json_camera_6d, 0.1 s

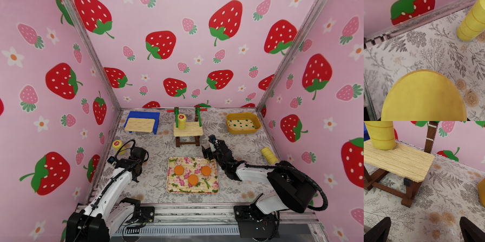R 169 140 892, -26 -43 86, 92 -39 9, 94. L -307 277 795, -55 32 77, 41 -70 58, 56. Camera 893, 0 -64 -77
{"right": {"position": [0.169, 0.140, 0.892], "rotation": [-0.297, -0.814, -0.498, 0.917, -0.389, 0.088], "gripper": 0.094}, "left": {"position": [-0.307, 0.277, 0.795], "rotation": [-0.727, -0.640, -0.248, 0.414, -0.697, 0.585], "gripper": 0.056}}

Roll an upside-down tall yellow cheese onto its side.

{"right": {"position": [0.215, 0.155, 0.905], "rotation": [-0.394, -0.852, -0.345, 0.912, -0.409, -0.032], "gripper": 0.095}, "left": {"position": [-0.292, 0.253, 0.794], "rotation": [-0.838, -0.516, -0.179, 0.353, -0.762, 0.543], "gripper": 0.042}}
